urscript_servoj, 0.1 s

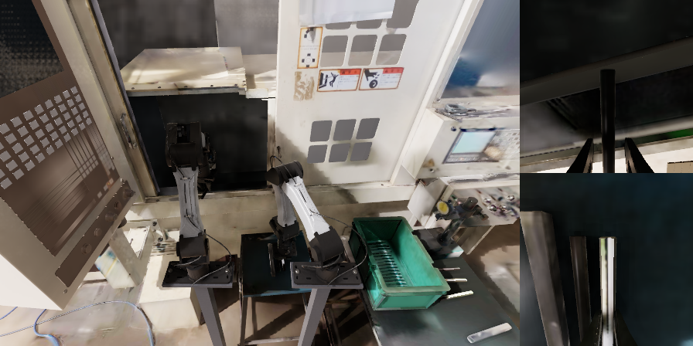R joints 25 159 45 33 4 21, 238 -93 -113, 17 1 -99, 8 -100 0, 12. L joints 7 123 85 -50 1 16, 402 245 162, 5 -1 -100, -15 -99 0, 30. Camera -410 1 890, 78 1 -62, 1 -100 0
servoj([0.4439, 2.7798, 0.7873, 0.5775, 0.0613, 0.3618]) # right
rq_move(223) # right
servoj([0.1285, 2.1387, 1.4913, -0.8751, 0.0151, 0.2764]) # left
rq_move(171) # left

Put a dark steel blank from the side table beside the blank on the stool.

servoj([0.4438, 2.8064, 0.8060, 0.5886, 0.0616, 0.3578]) # right
rq_move(255) # right
servoj([0.1300, 2.1414, 1.4870, -0.8605, 0.0145, 0.2639]) # left
